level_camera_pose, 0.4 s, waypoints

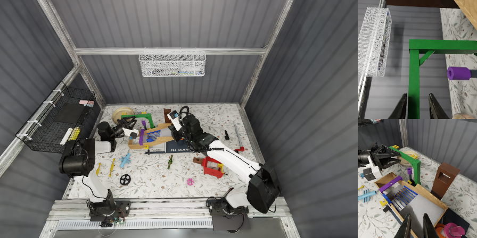R -46 635 459, -65 42 64, 70 1 71, 16. L -285 716 574, 68 2 74, 0 100 -3, 27. Camera 894, -1 78 63, 100 1 0
R489659365435542564570501571016 L429679394568502574500600497027

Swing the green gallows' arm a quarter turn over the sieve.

R488659365435542563570500571015 L425674385567505574500600494027
